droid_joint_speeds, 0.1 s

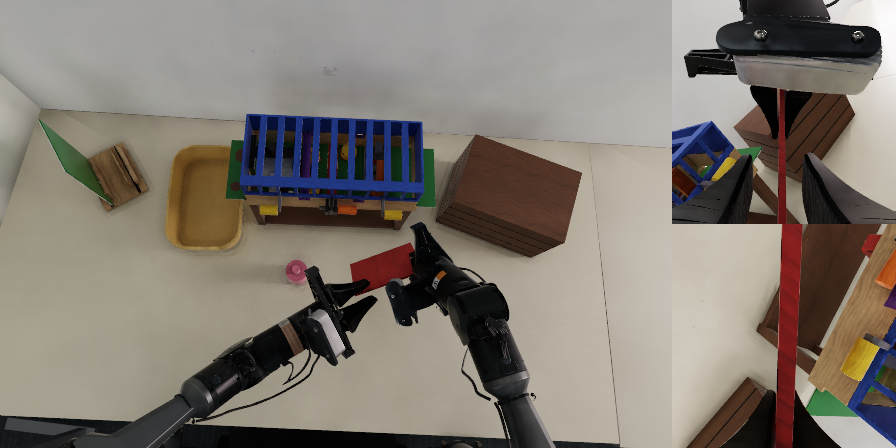R joints 18 86 -73 1 49 -99, 367 -166 233, 50 17 -85, 75 42 52, 4. L joints -48 92 -47 16 -33 20, 294 -74 267, 55 -82 -13, -75 -42 -52, 26. Camera 195 -3 1002, 28 -2 -96, 5 -100 3

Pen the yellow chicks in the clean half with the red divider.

[0.00, 0.00, 0.00, 0.00, 0.00, 0.00, 1.00, 0.05, 0.10, 0.01, 0.04, -0.11, -0.01, 0.74]
